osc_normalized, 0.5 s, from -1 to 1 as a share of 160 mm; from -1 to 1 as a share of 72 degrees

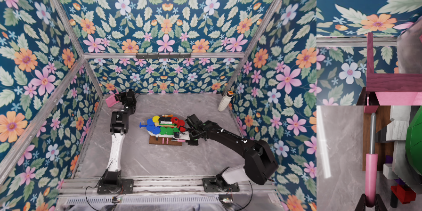R 244 -131 79, 15 24 -96, 99 -7 14, 12. L 651 407 96, 52 85 -2, -5 0 -100, 4. Camera -119 62 883, 64 -1 -77, -1 -100 0

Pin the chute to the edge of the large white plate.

[0.000, 0.000, 0.000, 0.000, 0.000, 0.000, 0.89, -0.292, -0.122, 0.388, 0.036, 0.059, -0.053, 1.00]
